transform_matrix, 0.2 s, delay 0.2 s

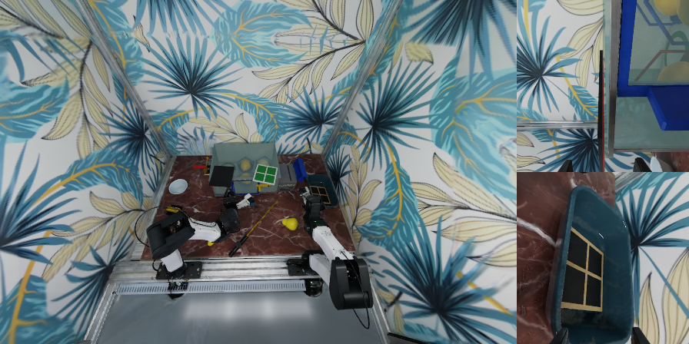R 305 -389 130, 75 -49 -44, 2 -65 76, 43. L 323 82 191, 98 20 0, -1 1 -100, 43. Camera -105 -34 923, 60 -4 -80, -3 -100 3
right matrix: 0.662 0.022 0.749 0.305 0.578 -0.651 -0.492 -0.389 0.476 0.759 -0.444 0.130; gripper: 0.043
left matrix: 0.199 -0.005 0.980 0.323 -0.980 0.009 0.199 0.082 -0.010 -1.000 -0.003 0.191; gripper: 0.043

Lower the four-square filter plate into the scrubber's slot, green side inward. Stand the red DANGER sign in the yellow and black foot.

right matrix: 0.669 -0.024 0.743 0.306 0.354 -0.869 -0.346 -0.360 0.654 0.495 -0.573 0.164; gripper: 0.044
left matrix: -0.092 0.004 0.996 0.314 -0.996 0.008 -0.092 0.109 -0.008 -1.000 0.003 0.197; gripper: 0.044
